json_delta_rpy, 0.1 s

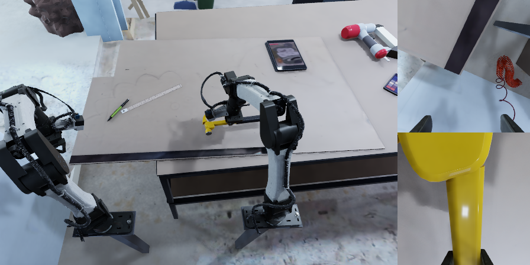R 396 -187 61, 8 3 -100, 99 11 8, 23. L 251 454 160, -1 -1 -100, -89 -46 1, 64. Camera -190 -22 888, 54 -3 -84, -4 -100 1

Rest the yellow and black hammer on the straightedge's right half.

{"right": {"position": {"x": -7.8, "y": -2.3, "z": 0.8}, "rotation": {"roll": 0.1, "pitch": 0.2, "yaw": -0.2}, "grip": 0.14}}
